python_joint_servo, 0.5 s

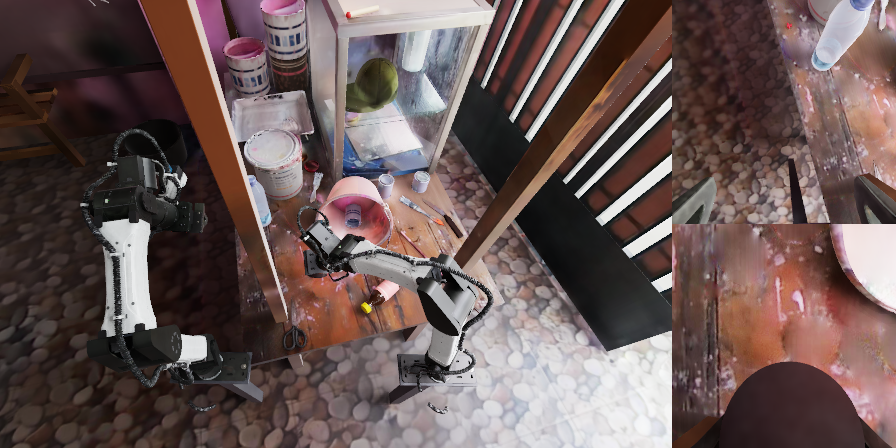R joints 53 103 75 -35 6 41, 274 30 96, 35 31 -88, 23 -94 -23, 60. L joints 12 78 99 -83 7 12, 281 347 305, 48 -3 -87, -3 -100 1, 93. Camera -172 -15 973, 56 -1 -83, 1 -100 2
right.servo_j([0.931, 1.802, 1.316, -0.608, 0.099, 0.713])
right.gripper.move(0.060)
left.servo_j([0.209, 1.356, 1.727, -1.452, 0.126, 0.206])
left.gripper.move(0.093)

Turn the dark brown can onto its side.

right.servo_j([0.835, 1.978, 1.583, -1.144, -0.135, 0.869])
right.gripper.move(0.018)
left.gripper.move(0.094)
